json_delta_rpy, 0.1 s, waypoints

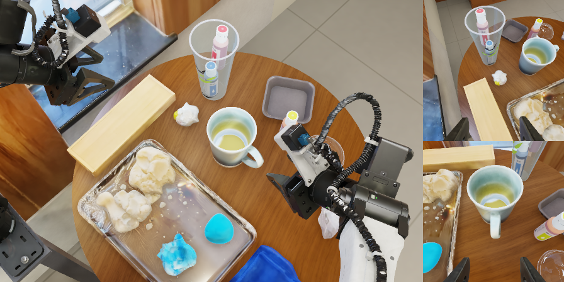R 420 -14 134, 2 79 -61, 100 -4 -1, 49. L 301 291 242, 72 -27 -64, -35 -94 0, 49. Camera 140 -116 851, 29 29 -91, 70 -72 0

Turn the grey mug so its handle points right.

{"right": {"position": {"x": -2.7, "y": -0.5, "z": 17.9}, "rotation": {"roll": 1.6, "pitch": -0.9, "yaw": -0.2}, "grip": 0.53}, "left": {"position": {"x": 0.9, "y": 0.1, "z": -0.1}, "rotation": {"roll": 0.5, "pitch": -0.1, "yaw": -0.3}, "grip": 0.53}}
